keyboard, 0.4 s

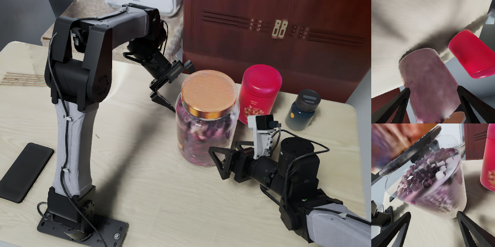R 101 587 346, -63 33 71, 76 47 45, 90. L 4 584 501, 66 63 -41, 74 -48 47, 92. Camera 700, 0 82 58, 100 0 0

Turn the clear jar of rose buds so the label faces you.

R> a10 w5 k1 q4 L> d8 r4 s18 k3 q1 l1
